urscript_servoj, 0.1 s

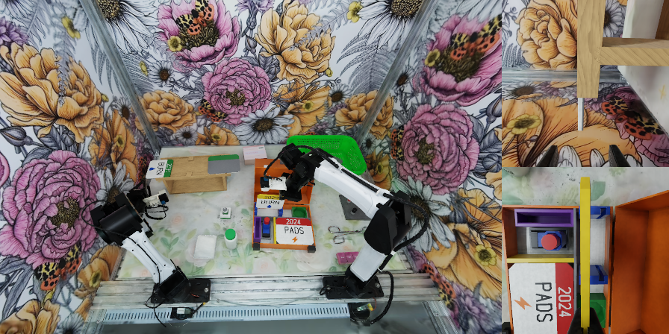R joints 34 99 92 -70 -11 -51, 279 -65 187, 7 30 -95, 100 -6 5, 5. L joints 43 116 33 80 41 90, 390 509 126, 100 2 -3, -3 -3 -100, 41. Camera -155 65 881, 65 -2 -76, -2 -100 0
servoj([0.6016, 1.7264, 1.5996, -1.2205, -0.1992, -0.8940]) # right
rq_move(243) # right
servoj([0.7419, 2.0197, 0.5846, 1.3892, 0.7077, 1.5727]) # left
rq_move(145) # left

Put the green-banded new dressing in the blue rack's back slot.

servoj([0.6001, 1.7375, 1.5985, -1.2189, -0.1994, -0.8928]) # right
rq_move(255) # right
rq_move(142) # left
